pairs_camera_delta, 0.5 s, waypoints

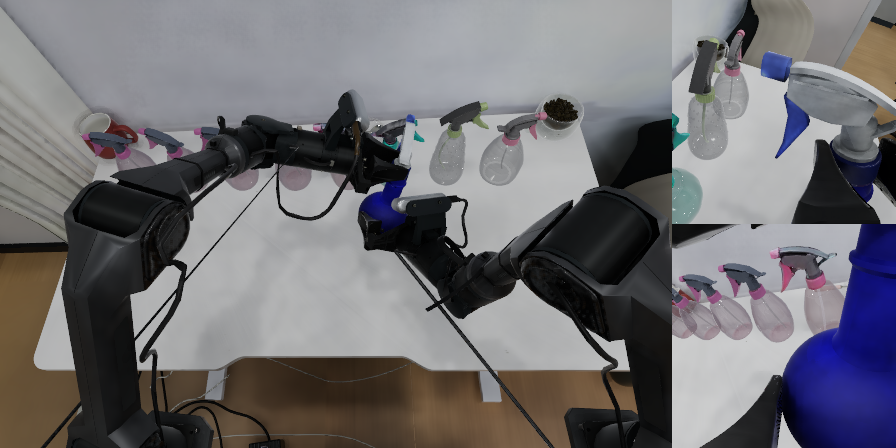R 88 -15 762, -42 -48 77, 90 -13 41, 85. L 98 -95 694, 95 12 28, 12 71 -70, 33. Camera 850, -10 -46 -88

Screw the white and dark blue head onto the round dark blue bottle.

R: position x=+0 y=-1 z=+0 rotation rx=+0.1 ry=+0.0 rz=+0.0 grip=-40 | L: position x=+1 y=+8 z=+4 rotation rx=-0.6 ry=+0.4 rz=+1.5 grip=-33
